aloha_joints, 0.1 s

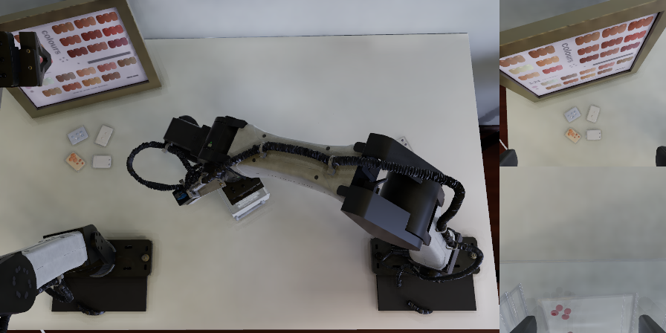R joints 67 120 87 -56 1 -54, 159 51 21, 3 0 -100, 86 50 2, 69. L joints 12 78 97 -84 7 12, 278 350 296, 44 -3 -90, -3 -100 1, 93. Camera 2 0 851, 20 2 -98, -1 -100 -3
[0.214, 1.359, 1.697, -1.467, 0.118, 0.215, 0.99, 1.162, 2.099, 1.525, -0.982, 0.018, -0.934, 0.73]

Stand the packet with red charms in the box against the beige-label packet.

[0.214, 1.359, 1.697, -1.467, 0.118, 0.215, 1.00, 1.158, 2.114, 1.528, -0.981, 0.006, -0.938, 0.73]
